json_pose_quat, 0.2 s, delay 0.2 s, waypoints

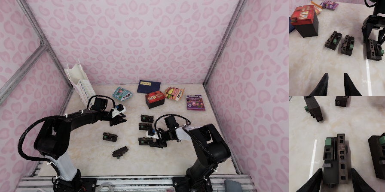R 235 -102 18, 2 76 -65, 100 -2 1, 56. L 358 72 90, 17 -82 -55, -98 -21 2, 31. Camera -121 -61 880, 65 0 -76, -1 -100 -1
{"right": {"position": [0.235, -0.102, 0.018], "rotation": [0.291, -0.648, -0.637, -0.300], "gripper": 0.056}, "left": {"position": [0.358, 0.072, 0.090], "rotation": [0.304, 0.687, -0.550, 0.365], "gripper": 0.031}}

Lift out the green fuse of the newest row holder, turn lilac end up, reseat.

{"right": {"position": [0.233, -0.099, 0.017], "rotation": [0.307, -0.640, -0.636, -0.303]}, "left": {"position": [0.357, 0.072, 0.090], "rotation": [0.307, 0.683, -0.552, 0.367], "gripper": 0.032}}
